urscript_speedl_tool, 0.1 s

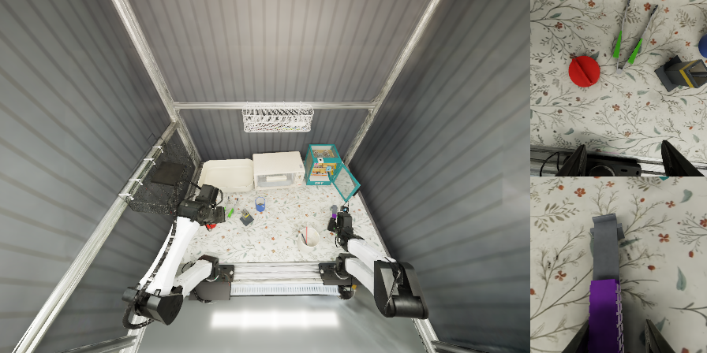R 398 857 361, 24 71 66, 94 0 -34, 45. L -237 676 308, -5 94 33, 98 0 17, 60. Camera 882, -1 77 63, 100 1 0

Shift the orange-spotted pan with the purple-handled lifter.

speedl(in_tool([0.000, 0.000, 0.000, 0.00, 0.00, 0.00]), a=5) # right
rq_move(128) # right
speedl(in_tool([0.000, 0.000, 0.000, 0.00, 0.00, 0.00]), a=5) # left
rq_move(91) # left
